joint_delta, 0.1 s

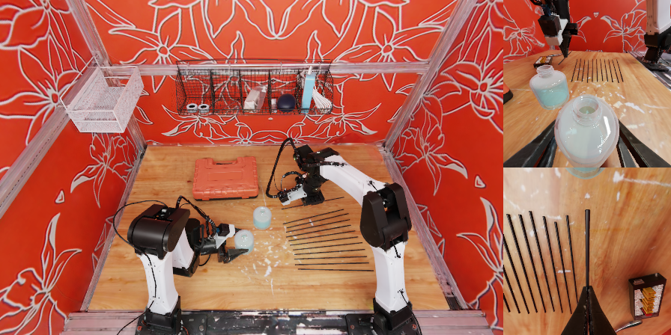R joints 24 123 105 -70 -2 -79, 385 -128 69, 2 4 -100, 97 23 2, 2. L joints -11 114 16 74 66 23, 251 102 43, 21 -96 -17, -98 -22 0, 68. Camera -130 69 877, 65 0 -76, 0 -100 0

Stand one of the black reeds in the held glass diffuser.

R495415500513407576498 L500500500500500500492
